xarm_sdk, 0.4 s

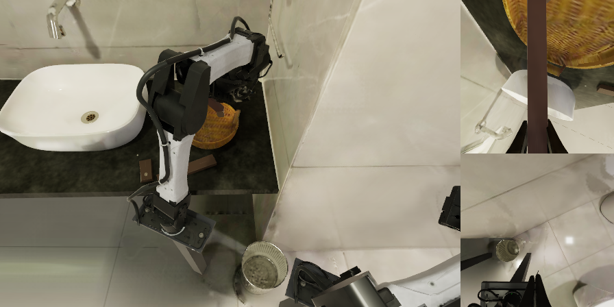R 173 -310 266, 50 0 -87, 0 -100 0, 0. L 354 300 177, 2 73 -68, -85 -35 -40, 17. Camera -146 -15 705, 51 24 -83, 41 -91 0
right.set_servo_cartesian([173.4, -310.2, 266.4, 179.9, -29.7, 0.3])
right.set_gripper_position(0)
left.set_servo_cartesian([354.0, 299.6, 177.5, -149.7, 37.8, -47.7])
left.set_gripper_position(153)

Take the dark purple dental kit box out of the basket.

left.set_gripper_position(142)
